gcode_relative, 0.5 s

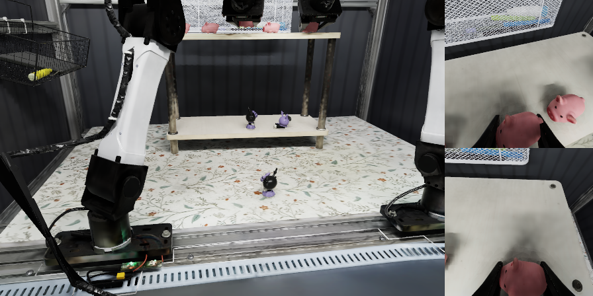R 435 -187 363, 77 -5 -64, -3 -100 4, 45. L 447 -12 374, 79 -31 -52, -36 -93 0, 43. Camera -445 175 364, 92 -12 -37, -13 -99 0

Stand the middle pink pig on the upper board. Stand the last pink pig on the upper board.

T1 G91 G1 X1.9 Y0.3 Z-10.8 A-0.1 B-0.2 C-0.1 S39.4
T2 G91 G1 X1.6 Y-0.6 Z-10.3 A0.0 B0.0 C-0.2 S37.9
